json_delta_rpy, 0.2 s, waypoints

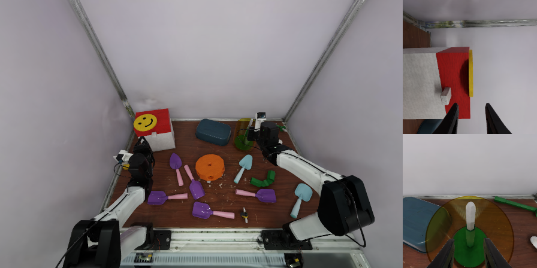R 481 -217 214, 92 -1 -40, -1 -100 0, 33. L 381 352 236, 96 29 0, 0 -1 100, 36. Camera -49 63 800, 64 1 -77, 0 -100 -1

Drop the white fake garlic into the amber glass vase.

{"right": {"position": {"x": -3.9, "y": -1.8, "z": 0.2}, "rotation": {"roll": -0.5, "pitch": 0.2, "yaw": -0.7}}, "left": {"position": {"x": 0.1, "y": 0.0, "z": -0.2}, "rotation": {"roll": -0.1, "pitch": 0.0, "yaw": 0.0}, "grip": 0.39}}
